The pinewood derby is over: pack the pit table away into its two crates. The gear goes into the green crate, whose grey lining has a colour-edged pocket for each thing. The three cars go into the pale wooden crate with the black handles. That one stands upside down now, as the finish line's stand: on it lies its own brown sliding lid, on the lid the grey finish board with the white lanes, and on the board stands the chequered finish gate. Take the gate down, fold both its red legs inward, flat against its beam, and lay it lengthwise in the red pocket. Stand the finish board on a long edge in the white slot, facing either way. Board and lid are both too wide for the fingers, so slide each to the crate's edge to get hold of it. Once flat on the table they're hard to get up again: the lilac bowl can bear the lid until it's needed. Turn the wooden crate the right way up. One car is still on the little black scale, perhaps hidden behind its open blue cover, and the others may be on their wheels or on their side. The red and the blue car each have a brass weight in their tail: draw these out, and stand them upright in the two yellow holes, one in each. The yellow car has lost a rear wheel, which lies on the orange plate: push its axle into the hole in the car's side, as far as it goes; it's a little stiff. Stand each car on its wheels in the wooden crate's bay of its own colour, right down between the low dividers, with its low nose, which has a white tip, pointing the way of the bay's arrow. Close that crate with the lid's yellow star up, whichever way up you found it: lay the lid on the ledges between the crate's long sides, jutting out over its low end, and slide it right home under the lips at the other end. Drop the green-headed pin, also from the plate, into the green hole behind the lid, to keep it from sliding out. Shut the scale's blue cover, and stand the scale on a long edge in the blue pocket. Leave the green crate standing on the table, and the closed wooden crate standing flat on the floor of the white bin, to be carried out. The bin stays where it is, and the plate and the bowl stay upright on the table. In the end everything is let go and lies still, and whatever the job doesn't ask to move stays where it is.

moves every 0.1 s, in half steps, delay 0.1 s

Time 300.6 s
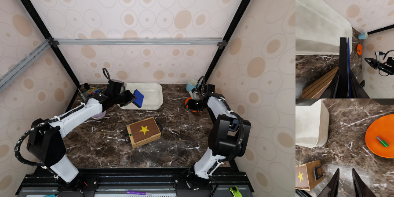C550 R567669372464584541593534512030 L477647373554562556573432505021

R544520529522462490500 L401504547504468528490
R542522527520462489500 L401506549504468528490
R544522529520462489500 L399516548502468530490
R542522527520462489500 L399524548499468533490
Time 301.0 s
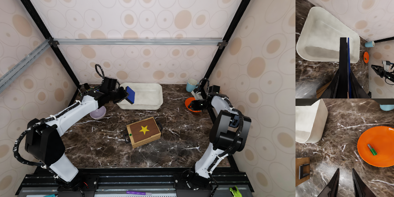C550 R576672375463582543592527529030 L464646380539566564579440513021

R543524525519464491500 L399532548496468534490
R543526523519464491500 L399542548495468534490
R541526522519464491500 L398548546492468535490
R541526522517462490500 L396548545490468535490
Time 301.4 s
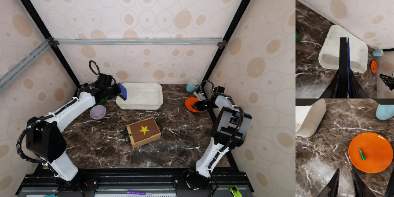C550 R584676379462581545588517544030 L451647387523568569583449523021

R522518517512470495500 L422538534492476529490
R523518513511472497500 L420536531492476529490
R523522507509470496500 L416536532491474531490
R532528511511468497500 L403538541491472533490
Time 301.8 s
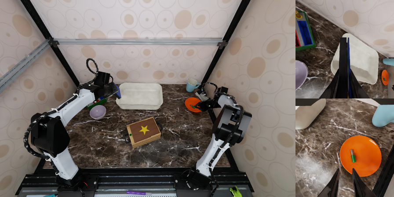C550 R591679383461579547582507556030 L441649392508571570585459532021

R524526505506476500500 L416538530490476528490
R505538505504478501500 L414542525487474530490
R488546513501478502500 L412542525487474532490
R485556525504478501500 L403540535486470534490
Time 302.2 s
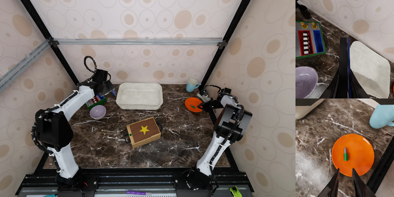C550 R597682385460579547576500564030 L430651398495573568586468541021

R484546520503482503500 L418538524488476528490
R483528510501486504500 L411542520485474529490
R486508506501492504500 L407544519484474533490
R488500505501494504500 L398542529484470535490
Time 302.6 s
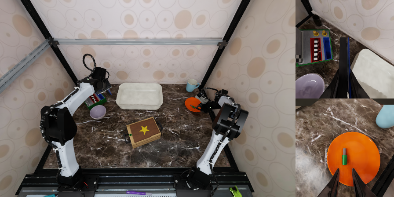C550 R597688387459579545572498570030 L419653405481573565584478549021

R485504502500496506500 L416542518485474531490
R485504500498496508500 L418552510483476530490
R485506500498496508500 L426556504482478528490
R488506499496496505500 L427554508484478527490
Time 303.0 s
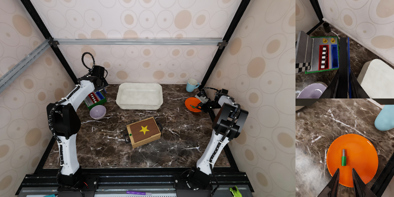C550 R596688388457578546571497570030 L411656409470573562582486556021

R491508493496498505500 L429552507485478525490
R495506495 L441554496485482523490
R499502496 L457552492488486520490
L468550489489488516490
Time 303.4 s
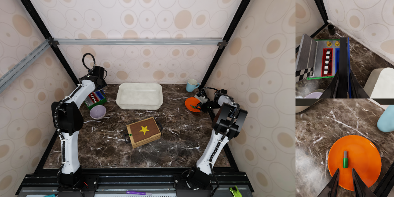C550 R595689388455577545570500571030 L405661412463573558579492560021

L472554488490488514490
L474560488490488514490
L474564488490488514490
L474564488490490514490
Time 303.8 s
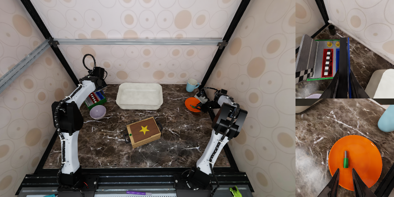C550 R595689388455577544570500571030 L404662412462572558579493561021

L474560488490490512490
L474554488490490512490
L474548488490490512490
L474544488490490512490
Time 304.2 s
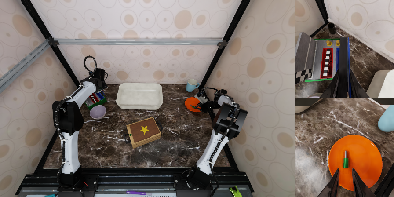C550 R594689388455577544570500571030 L404664412462572558579493561021

L475546487490490512490
L475546487488490511490
L475546485488488511490
L477540487490490512490
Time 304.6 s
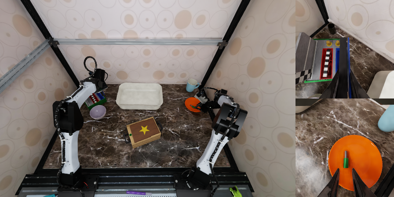C550 R594689388455577544570500571030 L404666412461572557579494561021

L480528488491492508490
L486512492496494505490
L493498496
L499492498
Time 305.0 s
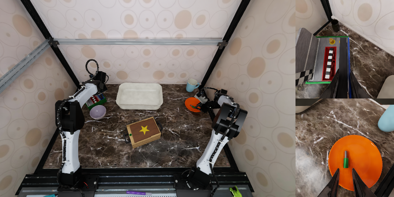C550 R594689388455577544570500571030 L401671411455572553577501564021

L502494499
L502496499
L504496499
L504496499
L504496499
L502496499
L502496499
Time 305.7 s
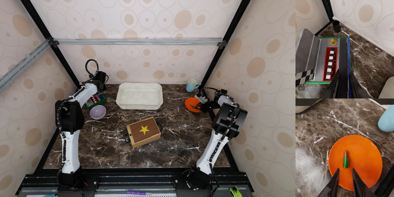C550 R594689388455577544570500571030 L401671411455572552576501565021

L502496499
L502496499
hold
L500496500
L502496501
L502496501
L502496501
R494510507 L500496500
R490522512499502498500 L498496499
R487530517 L500496500
R482532520
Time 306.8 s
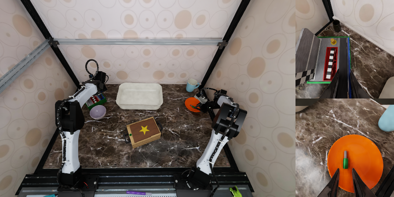C550 R594690388455577544570500571030 L401671410455572552576501565021

R487522517 L502496501
R496514513 L500496500
R501510511501504496500 L500496500
R502506507 L502496501
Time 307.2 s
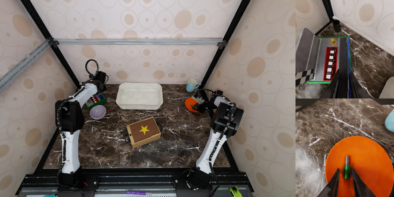C550 R591694390454577544570501572030 L401671410455572552576501565021

R503506505 L501494502
R503502505 L501498502
R501502504 L501502502
R501502502 L501506502
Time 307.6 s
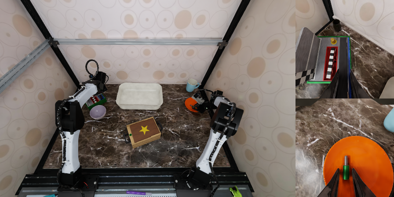C550 R592694391454577545570500571030 L400672410455573552576502565021

R501502502 L501506502
L501508504
L501510504
L501510504
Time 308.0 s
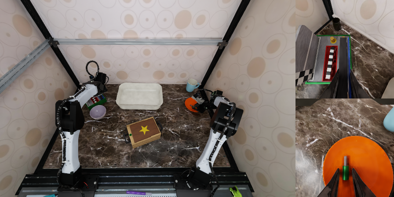C550 R592695391455577545571500571030 L401673410455573552576501565021

L501514504
L501514504
L501514504
L501514504
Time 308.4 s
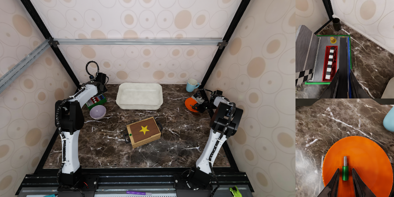C550 R592695391455577545571500571030 L401673410455572553576501565021

L501514504
L501514502
L499512502
L499512502
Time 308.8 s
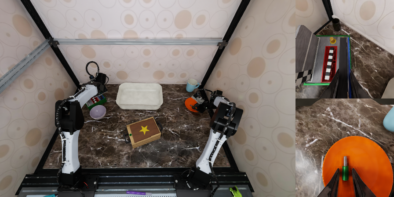C550 R592695391455577545571500571030 L401673410455572553576500565021

L500510500
L500510500
L500510500
L500510500
L500510500
L500510500
L500508500
L500508500
L500504500
hold
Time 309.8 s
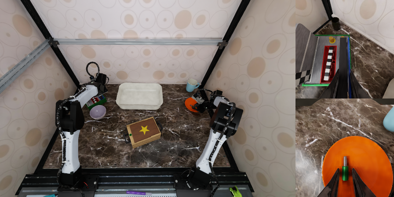C550 R592695391456577545571499571030 L401675411455572553576500564021

hold
hold
R501500498498502499477 L498510499
R500502500498502499477 L498520499
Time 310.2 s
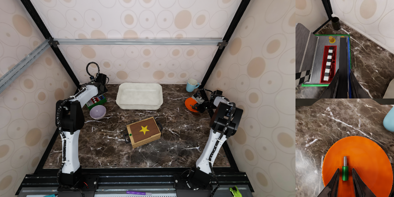C550 R592695391456578545571500571024 L401675411455572553576500564021

R502500501500500500489 L498530499
R503500503500500500494 L498536499
R501500502500500500494 L498536499
R501500502500500500494 L499534502
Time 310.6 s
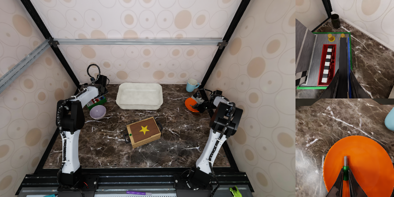C550 R591695391456578544571500571013 L401679410455572553576500565021

R501470502 L499522502
R500440500 L499512502
R498410501
R495416505508498502490
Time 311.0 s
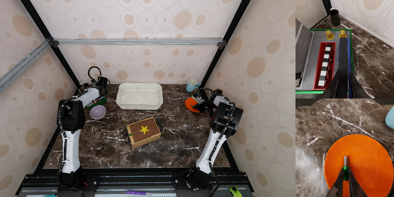C550 R592694390457580542571502570013 L400682410455572553576501565021

R476406497512490495490
R456400485514484487490
R445394482518480482490
R434396477519474478490
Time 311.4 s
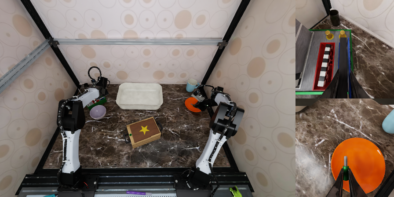C550 R590686388459582540569500572013 L401682411455572553576500565021

R432404474519472476490
R443420475516476480490
R442426471515476477490
R440426470515474475490
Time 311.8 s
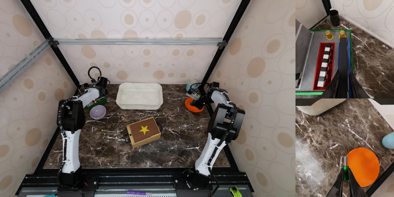C550 R579676384464585538559488580013 L401682411455572553576500565021

R446432472515476477490
R439430472517474476490 L501502498498500499536
R438432468516474473490 L501502498498500499536
R446442470514476479490 L501502498498500499524
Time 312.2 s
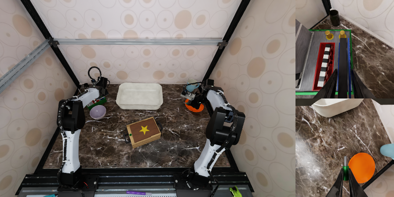C550 R569669378472589537544478587013 L400682411455572553576500565054

R444442471515474477490
R442444469515474475490
R450452471514478479490
R440448468515476477490
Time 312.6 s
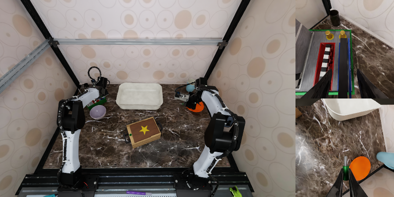C550 R561664374478591536531472591013 L400682411455572553576500565056

R441448466515476475490
R452456472514480479490
R444456470515476477490 L515482485
R445458468515476475490 L529462473
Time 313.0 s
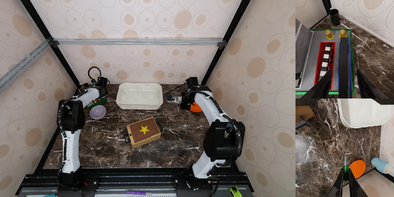C550 R550659368486592537513465593013 L400682410455573552576501565056

R456462473512480479490 L529458473
R447460468514476479490 L535436464
R445460468515476475490 L540414462508500500500
R456464473514480479490 L531416465510498501500
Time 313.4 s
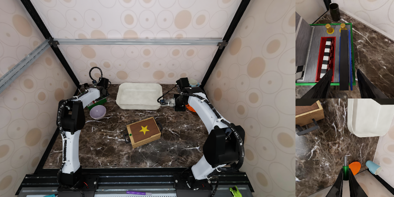C550 R542657363492592538498462592013 L404682406456575550577503564056

R444464470514478479490 L529414463510496503500
R447466468515478477490 L526418460507496504500
R460470474514482481490 L520434460505494504500
R449468469514478479490 L513448470505496504500
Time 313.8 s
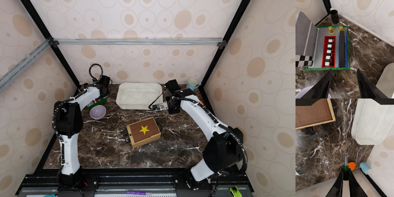C550 R532655358499591540481460590013 L409673402458574552578501563056

R447468466513478475490 L501460482505494504500
R460470474514482481490 L496470486505494505500
R450468471514480479490 L495472488505494505500
R449464475515480477490 L496470491507494504500
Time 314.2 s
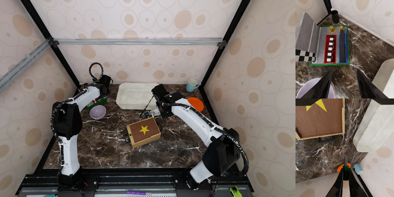C550 R522654352506590543463462585013 L410671400457574551578501563056

R459466482516484482490 L496470491507496504500
R446470478514480481490 L498472493505496504500
R445482476513480477490 L501474496506498502500
R456484485510484480490 L502484501
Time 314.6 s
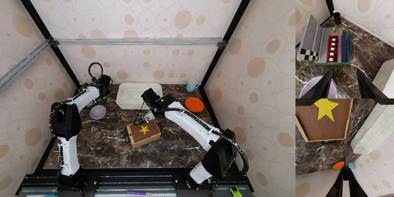C550 R515651347511587548450463578013 L410668399455573552577501564056

R448488479510480478490 L501494502
R446486478512480474490
R459486484512484480490
R446490476510480478490
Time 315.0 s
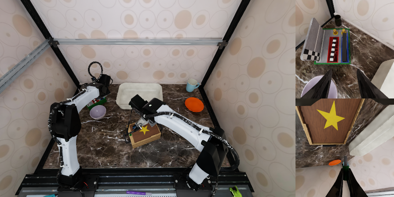C550 R505651342515583553436468570013 L410667399455572552576501564056

R449492475512480474490
R459490484510486478490
R450498477511482476490
R451502476512480474490
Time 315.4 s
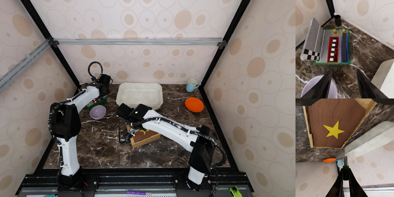C550 R496652337519580557424475560013 L410667399455572552576501564056

R461498483510484478490
R451504476511480476490
R449506475512478474490
R457502482510482478490
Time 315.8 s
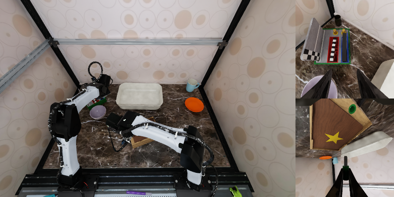C550 R487654333522575562416482551013 L410667399455572552576501564056

R451510476510480474490
R449512475510478472490
R457506482510480474490
R468522482509482477490
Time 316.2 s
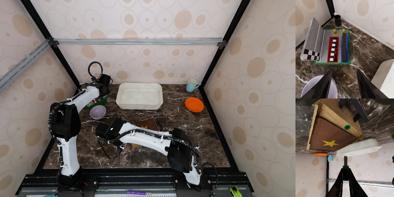C550 R476659327523569568408492539013 L410667399455572552576501564056

R482526491507488481490
R485528496506490485490
R486528498506492487490
R490526499505494491490
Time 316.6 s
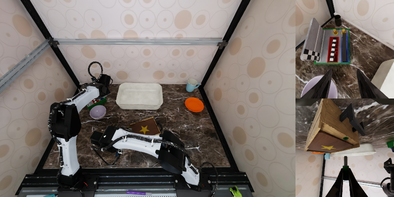C550 R474663326524567570406497535013 L410667399455572552576501564056

R496524501504496495490
R499522502504496495490
R501522502504496495490
R499522504503496497490
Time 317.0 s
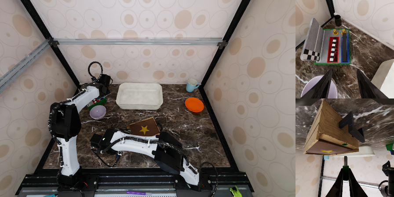C550 R473667325524566571406498533013 L410667399455572553576501564056

R499522502
R499522502
R499518502
R499512502
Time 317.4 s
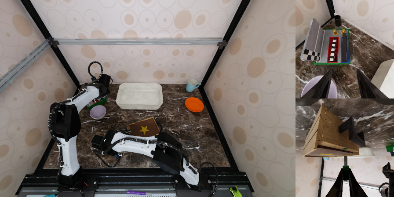C550 R473670325524566571406498533013 L410667399455572553576501564056

R499506502
R501504502502498494490
R501504502502498494490
R502504501502498494490
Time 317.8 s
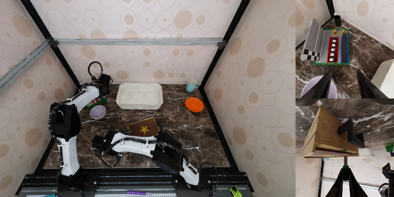C550 R473671326524566572406498533013 L410667399455572553576500564056

hold
hold
hold
hold
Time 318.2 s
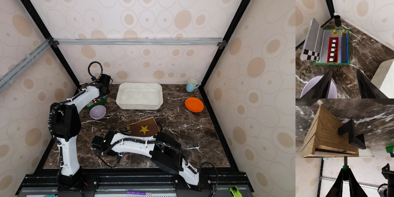C550 R473671326524565572405499532013 L410667399455572553576500564056

hold
R504504499
R506508500
R506512500
R501512502
R497506503
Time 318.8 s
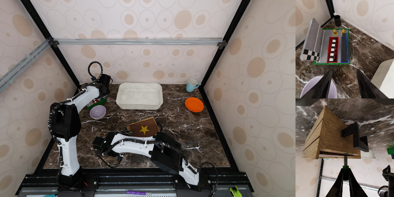C550 R474673325525565572405502532013 L410667399455572553577500564056

R497502503
R497500503
hold
R497496503
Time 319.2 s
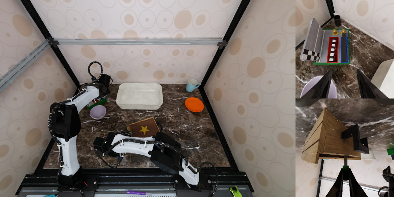C550 R474673325525565572405501532013 L410667399455572553577500564056

R497496503
R499496502
R499496502
hold
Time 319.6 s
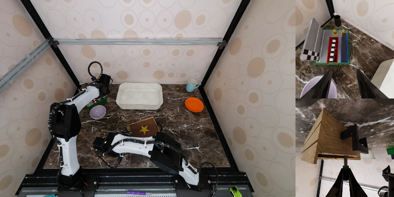C550 R474674325525565572405501532013 L410667399455572553577500564056

R499496502
R499496502
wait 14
R500502500
R498506501
R499512502
R500518500
